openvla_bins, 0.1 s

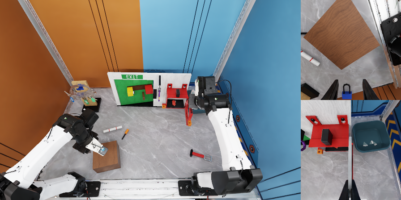R 233 4 749, 4 -2 100, 100 4 -4, 4. L -297 242 727, 0 64 77, -45 69 -57, 39. Camera 888, -1 -64 -77

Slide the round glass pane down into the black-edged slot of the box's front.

128 129 130 128 128 128 0 128 128 128 128 128 128 108
